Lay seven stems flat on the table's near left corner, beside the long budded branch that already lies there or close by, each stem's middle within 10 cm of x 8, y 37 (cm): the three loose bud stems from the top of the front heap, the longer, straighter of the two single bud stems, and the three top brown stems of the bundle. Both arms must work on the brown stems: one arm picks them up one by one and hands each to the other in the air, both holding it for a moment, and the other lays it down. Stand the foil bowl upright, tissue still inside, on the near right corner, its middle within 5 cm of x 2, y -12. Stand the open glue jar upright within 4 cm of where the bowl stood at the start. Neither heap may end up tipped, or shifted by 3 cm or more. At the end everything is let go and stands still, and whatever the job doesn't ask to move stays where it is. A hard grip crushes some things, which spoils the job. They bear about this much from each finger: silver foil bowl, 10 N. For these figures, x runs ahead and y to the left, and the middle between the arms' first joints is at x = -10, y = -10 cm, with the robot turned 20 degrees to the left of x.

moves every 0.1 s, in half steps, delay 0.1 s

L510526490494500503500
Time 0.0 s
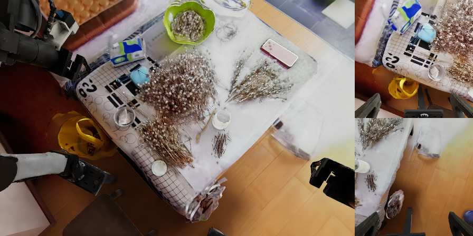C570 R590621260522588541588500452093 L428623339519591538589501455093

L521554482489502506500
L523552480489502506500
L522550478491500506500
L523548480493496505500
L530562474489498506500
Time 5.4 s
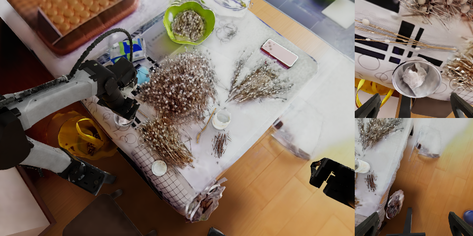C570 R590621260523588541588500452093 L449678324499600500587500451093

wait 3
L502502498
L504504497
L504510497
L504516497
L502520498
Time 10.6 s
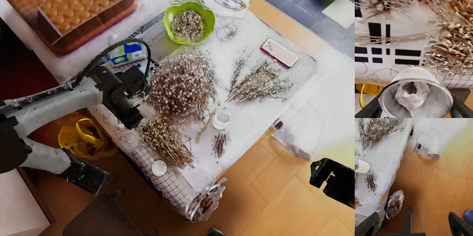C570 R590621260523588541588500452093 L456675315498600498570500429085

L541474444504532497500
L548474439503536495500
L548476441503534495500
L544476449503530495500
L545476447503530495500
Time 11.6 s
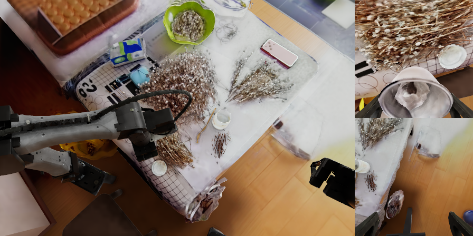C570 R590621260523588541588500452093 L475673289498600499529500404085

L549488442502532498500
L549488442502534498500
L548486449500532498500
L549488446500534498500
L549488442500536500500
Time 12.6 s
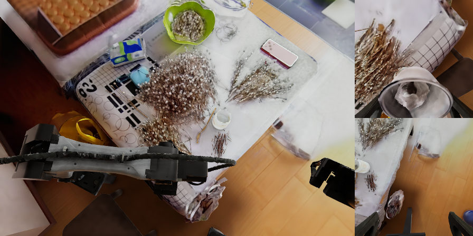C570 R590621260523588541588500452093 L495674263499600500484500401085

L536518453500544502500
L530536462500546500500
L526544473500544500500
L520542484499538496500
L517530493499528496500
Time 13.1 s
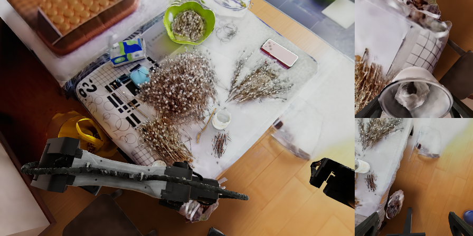C570 R590621260523588541588500452093 L499681256497600500461499408085

L511530496499522496500
L510526498499516496500
L506526499500512498500
L506524499500510498500
L508522499500510498500
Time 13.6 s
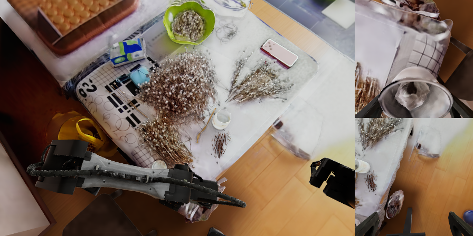C570 R590621260523588541588500452093 L500686256498600500453499412085

L506520499500510498500
L506520499500508498500
L504520499500508498500
L504514499500506498500
L506508499
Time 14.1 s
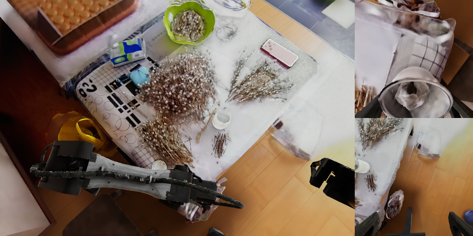C570 R590621260523588541588500452093 L500690256498600500451499413085

L506502499
L504502499
hold
hold
hold
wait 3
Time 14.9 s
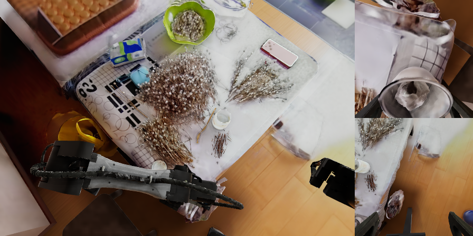C570 R590621260523588541588500452093 L500690256499600500450499414085

hold
hold
L502502500500500500514
L502502500500500502509
L500500500500500500506
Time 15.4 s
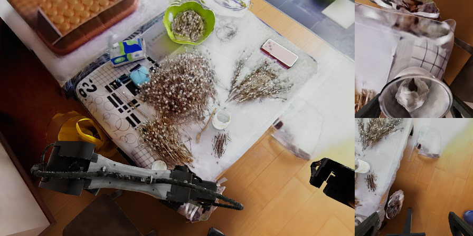C570 R590621260523588541588500452093 L500691256499600500449499414090

L502494502
L502490502
L502490500
L502460500
L502430500502502498500
L499402518501516496500
L496386533503530491500
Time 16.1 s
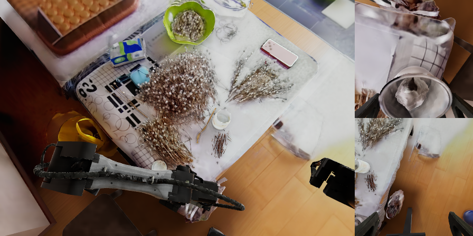C570 R590621260523588541588500452093 L501689255498600500448499415093

L483402564503534491500
L479420587503534491500
L481442597504530491500
L480470591505530493500
L479484575505530493500
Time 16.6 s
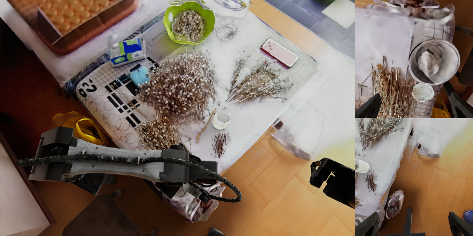C570 R590621260523588541588500452093 L499678269501600500432501427093

L489486563503528491500
L500482555502524489500
L505476542502518487500
L507482529502514487500
L505488517502510489500
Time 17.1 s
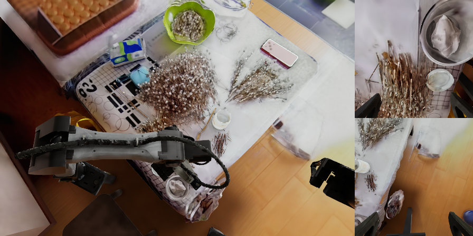C570 R590621260523588541588500452093 L498680278501600500423501437093

L509490515502508489500
L511490514502504489500
L509492517500504490500
L507496517501502492500
L505496517501502494500
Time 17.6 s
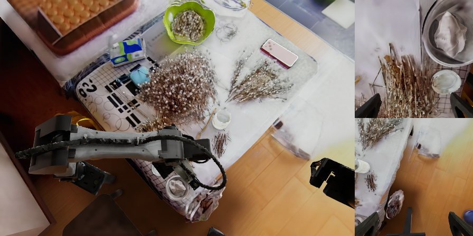C570 R590621260523588541588500452093 L499682279504600501419503441093

L504494513
L504492509
L500492510
L498492511
L497492509
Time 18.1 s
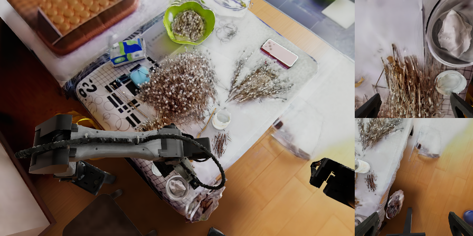C570 R590621260523588541588500452093 L500682279505600501418505443093

L497492509
L497492509
L497492509
L497492509
L497492509
L497492507
L498492502
L498492500
L500492500
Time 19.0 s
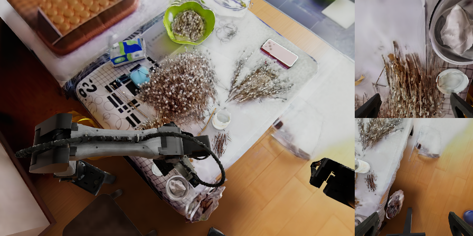C570 R590621260523588541588500452093 L500682280506600501419505442093

L500492500
L500492500
L500492500
L500492500
L500492500
L500492500
L500492500
L500492500
L498494500
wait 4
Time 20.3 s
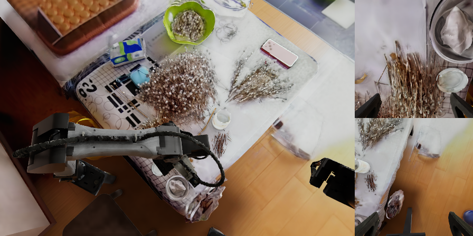C570 R590621260523588541588500452093 L500681280507600501419506442093

L495506497500500502460
L493510495499500504460
L493512495499500504460
L495514497499500504466
L495518497499500504475
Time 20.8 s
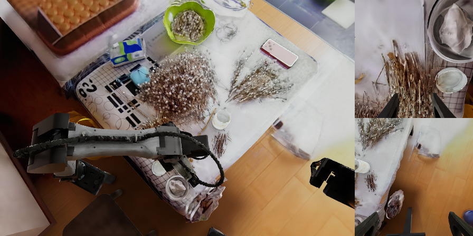C570 R590621260523588541588500452093 L499682280505600501419505442029

L497520496499500506491
L497522496499500506500
L499524496499500506500
L497528496499500508500
L497532496499500508500
L497536496498500511500
L495538497498500513500
L495538497498500513500
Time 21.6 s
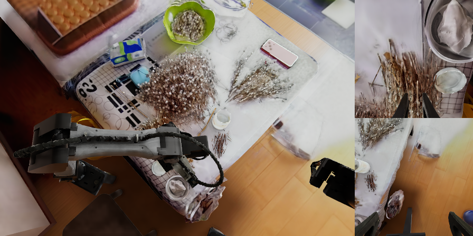C570 R590621260523588541588500452093 L498684280503600501419503442020

L497536494498500511500
L497534496500500510500
L497534496500500510500
L495536497498500511500
L495536497498500511500
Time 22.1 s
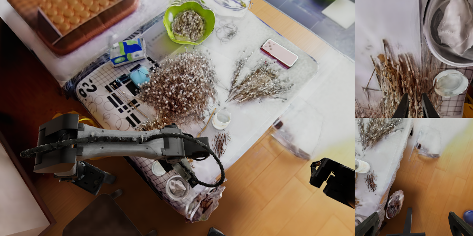C570 R590621260523588541588500452093 L498686280500600500419500442020

L495536495498500511500
L495536497498500511500
L495536495498500511500
L495536495498500511500
L493538495498500513500
